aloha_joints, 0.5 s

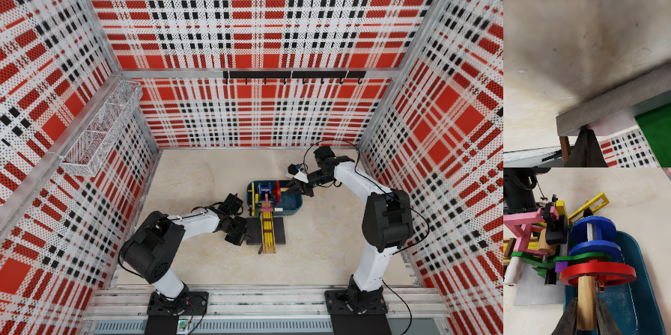R joints 11 108 86 -52 -53 -71, 366 -96 166, -2 81 -58, 100 1 -2, 16. L joints -33 94 45 -22 26 -99, 225 64 35, 0 -52 -85, 87 -42 25, 0. Camera -125 52 895, 64 0 -77, -1 -100 0
[-0.579, 1.642, 0.792, -0.380, 0.447, -1.731, 0.00, 0.191, 1.883, 1.496, -0.910, -0.917, -1.236, 0.17]

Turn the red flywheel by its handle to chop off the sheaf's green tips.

[-0.585, 1.678, 0.768, -0.412, 0.401, -1.730, 0.00, 0.194, 1.864, 1.468, -0.885, -0.920, -1.234, 0.00]
